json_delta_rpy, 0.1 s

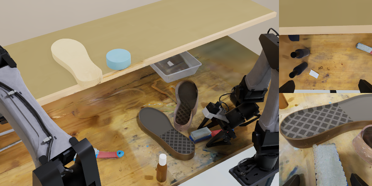R 190 -233 14, 23 82 -53, 96 -29 -4, 74. L 272 360 310, 44 1 -90, 1 -100 -1, 92. Camera -364 356 854, 66 -39 -64, -51 -86 0

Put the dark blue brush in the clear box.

{"right": {"grip": 0.79}}
